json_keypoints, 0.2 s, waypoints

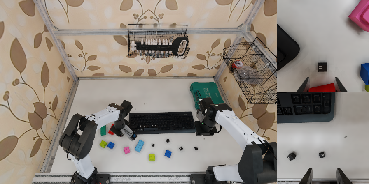R 221 -284 104, -1 0 -100, 0 -100 0, 36. L 258 167 39, -2 1 -100, -81 59 2, 36. Camera -123 52 905, 63 1 -78, 0 -100 -1
{"right": {"points": [221.3, -284.5, 223.6, 220.6, -256.4, 103.7, 220.4, -312.0, 103.5]}, "left": {"points": [260.1, 164.9, 159.3, 235.4, 183.0, 39.9, 281.1, 150.0, 38.7]}}

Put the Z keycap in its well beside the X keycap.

{"right": {"points": [221.3, -284.6, 223.7, 220.6, -256.1, 103.8, 220.4, -312.2, 103.6]}, "left": {"points": [259.8, 164.4, 152.6, 235.1, 182.0, 33.2, 280.3, 149.3, 32.1]}}
